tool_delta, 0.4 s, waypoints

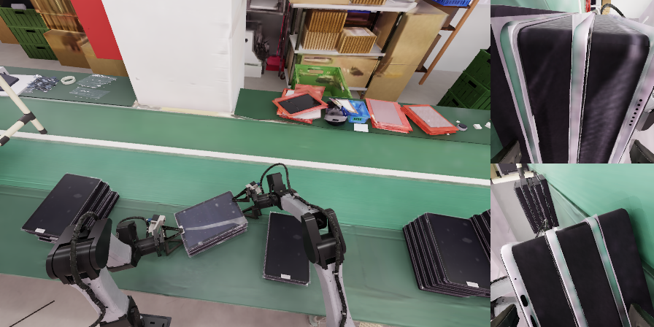R -2 818 477, -96 28 -9, 29 94 -15, 91. L -217 830 351, 92 14 37, 13 -99 4, 88. Camera 890, 2 75 66, 100 -3 0

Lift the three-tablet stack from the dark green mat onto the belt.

R482481514508489496499 L502499508508507505499
